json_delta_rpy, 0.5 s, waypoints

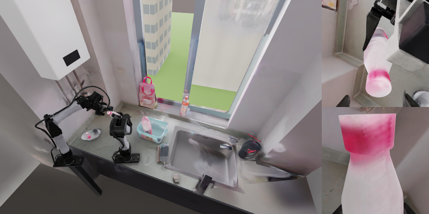R 331 -112 181, 68 74 -4, 65 -57 50, 58. L 293 -68 280, 42 -33 -84, -87 12 -48, 56. Camera -594 -474 1165, 72 -4 -70, -5 -100 0

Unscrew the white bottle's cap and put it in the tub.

{"right": {"position": {"x": 3.9, "y": -1.0, "z": 4.9}, "rotation": {"roll": -0.1, "pitch": -0.7, "yaw": -0.3}, "grip": 0.20}, "left": {"position": {"x": 11.3, "y": -9.4, "z": -30.3}, "rotation": {"roll": 0.5, "pitch": 0.5, "yaw": 0.5}}}
